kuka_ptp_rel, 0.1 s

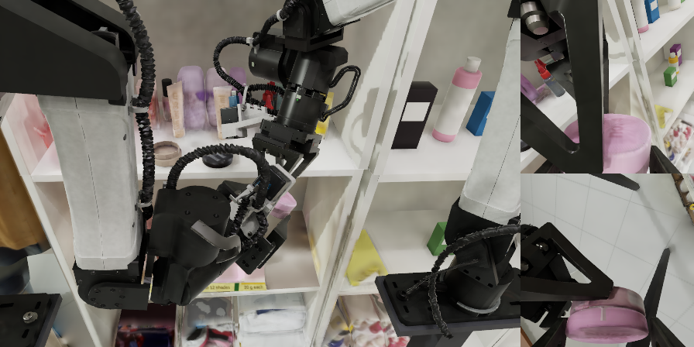R joints 40 97 65 -63 -28 -18, 153 -76 88, -38 30 -88, 74 -47 -48, 66. L joints -89 121 26 83 -48 13, 135 -63 66, 76 -63 -14, -63 -68 -38, 63. Camera -256 4 421, 79 -11 -60, -10 -99 5

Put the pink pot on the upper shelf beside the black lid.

R: PTP_REL {A1 0.78, A2 -0.94, A3 -0.42, A4 0.52, A5 1.25, A6 -2.82}
R: GRIP(62.9)
L: GRIP(58.9)
